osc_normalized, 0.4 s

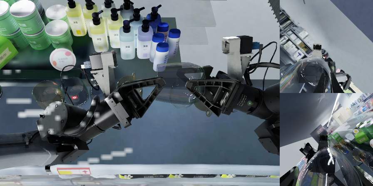R 228 -104 354, 23 95 23, 75 -2 -66, 92. L 209 -46 367, 30 -83 48, -70 15 70, 10. Camera -6 -1 709, 49 -2 -87, -1 -100 2

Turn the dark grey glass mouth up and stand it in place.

[-0.013, -0.207, -0.016, -0.009, 0.001, 0.009, -1.00, -0.004, 0.086, 0.016, -0.010, -0.010, -0.011, 1.00]
